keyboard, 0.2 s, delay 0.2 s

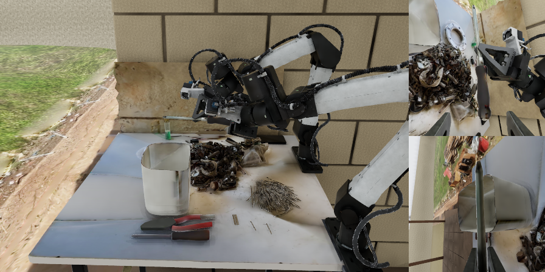R -26 339 971, -63 44 -65, 2 84 55, 11. L 70 305 860, -46 37 81, 17 -85 49, 59. Camera 546, 0 38 92, 100 0 0

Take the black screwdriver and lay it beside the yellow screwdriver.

R> s5 k1 x11 L> d1 r1 w3 i1 x1
